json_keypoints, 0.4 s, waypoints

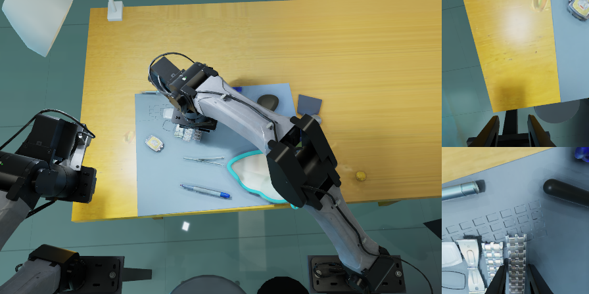R 358 40 19, 18 -4 -98, -20 -98 1, 25. L 177 276 105, 18 -2 -98, -12 -99 0, 33. Camera 2 0 839, 33 -1 -94, 0 -100 1
{"right": {"points": [336.1, 45.7, 137.3, 362.3, 62.5, 19.3, 353.3, 18.5, 19.6]}, "left": {"points": [155.8, 278.4, 223.3, 173.7, 249.3, 105.1, 180.1, 302.3, 105.2]}}

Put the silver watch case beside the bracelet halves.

{"right": {"points": [332.9, 51.6, 170.9, 360.9, 81.4, 53.0, 350.8, 14.1, 53.3]}, "left": {"points": [155.8, 278.3, 223.3, 173.7, 249.2, 105.2, 180.1, 302.4, 105.2]}}
